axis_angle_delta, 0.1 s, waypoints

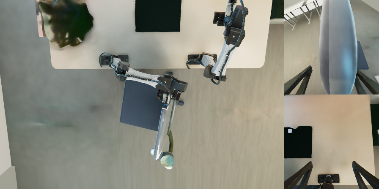R 271 -354 307, 49 1 -87, -2 -100 -2, 93. L -232 -63 268, -81 -2 -58, 14 96 -23, 93. Camera 131 20 1602, -23 6 -97, -1 -100 -6

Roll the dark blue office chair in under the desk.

left position: 1.1 0.1 0.1; rotation: 0.70 0.57 0.42 0.8; gripper: 9.3
